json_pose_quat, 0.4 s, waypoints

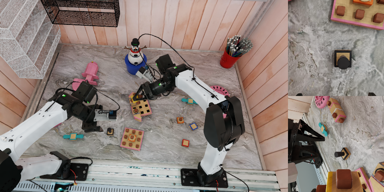R 291 0 173, -22 80 -55, 44 -43 -79, 42. L 193 157 106, 6 -35 -93, -100 -5 -4, 65. Camera -91 -30 853, 50 1 -86, 4 -100 2
{"right": {"position": [0.291, 0.000, 0.173], "rotation": [0.472, -0.844, -0.254, -0.009], "gripper": 0.042}, "left": {"position": [0.193, 0.157, 0.106], "rotation": [0.110, 0.711, -0.679, 0.146], "gripper": 0.065}}

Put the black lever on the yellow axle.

{"right": {"position": [0.292, -0.001, 0.171], "rotation": [0.471, -0.846, -0.249, -0.009], "gripper": 0.030}, "left": {"position": [0.185, 0.160, 0.095], "rotation": [0.118, 0.710, -0.683, 0.124]}}
